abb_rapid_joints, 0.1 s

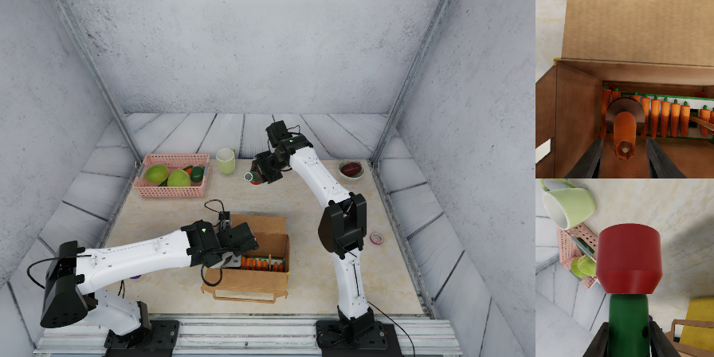R joints 25 123 125 -61 -25 84, 446 -16 224, 24 58 -78, -71 -44 -55, 34. L joints -65 85 69 -62 -23 -63, 185 63 164, 44 0 -90, 0 -100 0, 40. Camera -145 -56 875, 66 0 -75, 0 -100 1
T_ROB_R: MoveAbsJ [25.3,123.4,124.9,-60.6,-25.1,83.9], vmax, fine, tool0;
T_ROB_R: g_MoveTo 34.5;
T_ROB_L: MoveAbsJ [-65.2,85.4,69.5,-62.5,-23.4,-62.9], vmax, fine, tool0;
T_ROB_L: g_MoveTo 40.2;

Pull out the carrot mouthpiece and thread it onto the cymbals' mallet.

T_ROB_R: g_MoveTo 29.3;
T_ROB_L: MoveAbsJ [-67.8,84.7,79.7,-73.7,-23.9,-65.7], vmax, fine, tool0;
T_ROB_L: g_MoveTo 40.3;
